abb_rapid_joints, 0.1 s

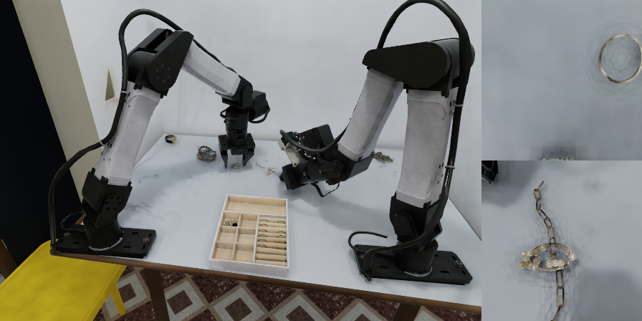R joints 41 100 21 43 3 3, 287 -76 14, 65 49 -58, 60 -80 -1, 3. L joints -38 123 88 -51 -9 -56, 347 74 16, 18 8 -98, 31 -95 -2, 52. Camera -425 -21 467, 87 9 -49, 10 -100 0
T_ROB_R: MoveAbsJ [40.7,99.8,21.3,42.7,3.3,2.8], vmax, fine, tool0;
T_ROB_R: g_MoveTo 3.0;
T_ROB_L: MoveAbsJ [-38.2,122.7,88.0,-50.7,-9.4,-55.6], vmax, fine, tool0;
T_ROB_L: g_MoveTo 51.8;

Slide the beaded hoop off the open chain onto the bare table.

T_ROB_R: MoveAbsJ [41.0,99.8,21.3,42.5,3.1,2.8], vmax, fine, tool0;
T_ROB_R: g_MoveTo 0.0;
T_ROB_L: MoveAbsJ [-38.0,122.4,88.8,-51.5,-9.0,-55.4], vmax, fine, tool0;
T_ROB_L: g_MoveTo 52.2;
